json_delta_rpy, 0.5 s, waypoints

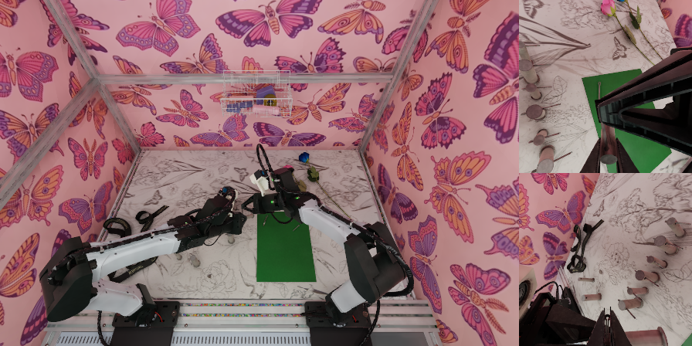R 300 -6 178, 18 85 -50, 42 -53 -74, 4. L 265 0 154, 54 -53 -65, -30 -85 44, 13. Camera -126 -62 882, 63 1 -78, 0 -100 -1

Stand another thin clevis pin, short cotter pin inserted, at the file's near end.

{"right": {"position": {"x": -9.2, "y": -0.5, "z": -0.5}, "rotation": {"roll": -2.9, "pitch": -7.4, "yaw": 3.5}, "grip": 0.00}, "left": {"position": {"x": -0.1, "y": 0.9, "z": 0.0}, "rotation": {"roll": 4.6, "pitch": -4.2, "yaw": -5.3}, "grip": 0.00}}
